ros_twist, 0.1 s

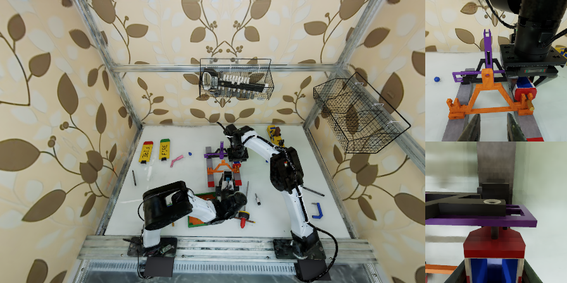R 404 -69 65, 9 2 -100, 7 -100 -1, 44. L 279 -9 129, 99 1 -16, 1 -100 1, 26. Camera -124 31 871, 64 3 -77, 2 -100 -2

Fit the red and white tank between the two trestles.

right_twist: {linear: {x: 0.004, y: 0.003, z: 0.002}, angular: {x: 0.00, y: 0.00, z: 0.00}}
right_gripper: {position: 0.000}
left_twist: {linear: {x: 0.000, y: 0.000, z: 0.000}, angular: {x: 0.00, y: 0.00, z: 0.00}}
left_gripper: {position: 0.026}
